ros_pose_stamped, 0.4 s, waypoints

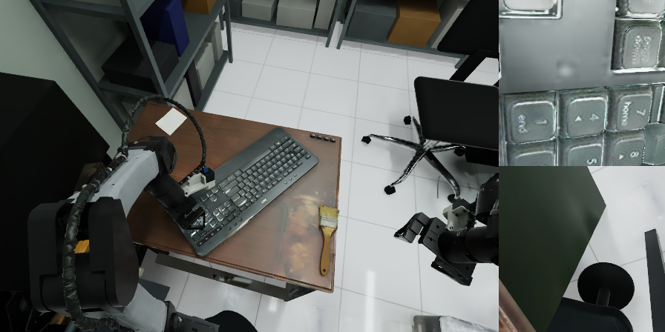R 296 -259 133, 11 16 -98, -41 -89 -19, 93. L 262 270 47, -10 -33 -94, -49 -81 33, 93. Camera 88 64 705, 48 13 -87, 26 -97 0
right_pose: {position: {x: 0.2960, y: -0.2588, z: 0.1327}, orientation: {x: -0.972, y: 0.215, z: -0.039, w: 0.090}}
right_gripper: {position: 0.0932}
left_pose: {position: {x: 0.2622, y: 0.2701, z: 0.0469}, orientation: {x: 0.950, y: -0.257, z: -0.003, w: 0.175}}
left_gripper: {position: 0.0932}

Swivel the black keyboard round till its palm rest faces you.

right_pose: {position: {x: 0.2959, y: -0.2587, z: 0.1327}, orientation: {x: -0.972, y: 0.214, z: -0.040, w: 0.091}}
left_pose: {position: {x: 0.2590, y: 0.2734, z: 0.0443}, orientation: {x: 0.948, y: -0.253, z: -0.029, w: 0.189}}
left_gripper: {position: 0.0923}
